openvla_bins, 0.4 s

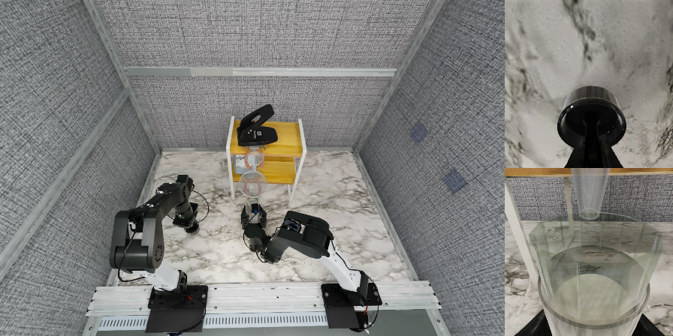R -1 176 935, -10 -69 72, 99 -5 9, 61. L -260 233 882, -1 64 77, 21 -75 63, 14. Camera 882, 1 -65 -76

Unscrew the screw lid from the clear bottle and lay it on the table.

127 124 131 127 128 128 57 128 128 128 128 128 128 0
